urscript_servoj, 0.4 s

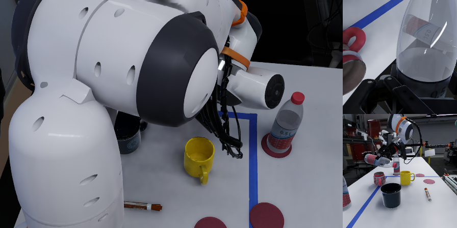R joints -7 13 -18 -134 87 125 -72, 563 -84 195, 58 59 -56, 10 64 76, 67. Camera -124 -132 938, 60 6 -80, 10 -99 0
servoj([-0.1208, 0.2243, -0.3118, -2.3431, 1.5212, 2.1891, -1.2485])
rq_move(61)

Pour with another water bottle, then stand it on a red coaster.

servoj([-0.1485, 0.3297, -0.3113, -2.2599, 2.0236, 2.3424, -1.1933])
rq_move(177)
